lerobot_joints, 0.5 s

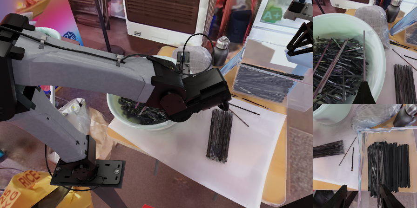R joints 17 100 97 -72 -30 -43, 333 -214 221, 8 54 -84, 90 -40 -18, 50. L joints -77 82 57 -42 -47 -63, 188 130 166, 78 -9 -62, -9 -100 4, 2. Camera -185 172 574, 63 5 -78, 5 -100 -3
{"right_j1.pos": 16.6, "right_j2.pos": 100.1, "right_j3.pos": 96.9, "right_j4.pos": -71.7, "right_j5.pos": -29.9, "right_j6.pos": -42.6, "right_grip.pos": 55, "left_j1.pos": -77.3, "left_j2.pos": 82.2, "left_j3.pos": 57.1, "left_j4.pos": -42.1, "left_j5.pos": -47.4, "left_j6.pos": -63.0, "left_grip.pos": 2}

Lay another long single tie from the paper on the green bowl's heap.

{"right_j1.pos": 16.6, "right_j2.pos": 100.1, "right_j3.pos": 96.9, "right_j4.pos": -71.7, "right_j5.pos": -29.9, "right_j6.pos": -42.6, "right_grip.pos": 55, "left_j1.pos": -62.8, "left_j2.pos": 71.5, "left_j3.pos": 38.8, "left_j4.pos": -22.9, "left_j5.pos": -38.8, "left_j6.pos": -42.9, "left_grip.pos": 0}
